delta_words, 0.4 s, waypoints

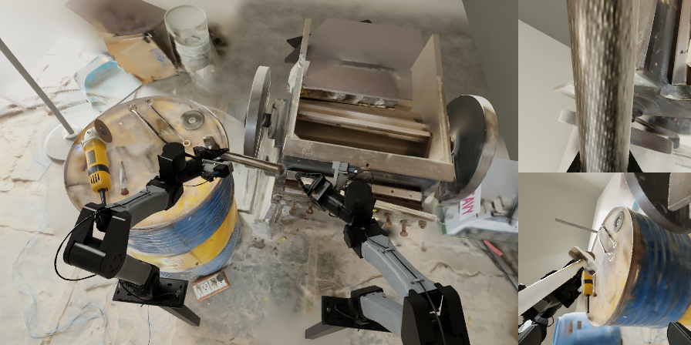R 147 777 444, -69 22 69, 40 91 11, 92. L -85 788 546, 78 21 58, 18 82 -55, 27. Camera 988, 2 85 52, 100 -2 0

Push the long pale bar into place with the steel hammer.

R left 53 down 21 near 11 tipnear 9 ccw 13 tipleft 17 L right 81 down 20 near 44 tipaway 28 cw 22 tipleft 4 close 27
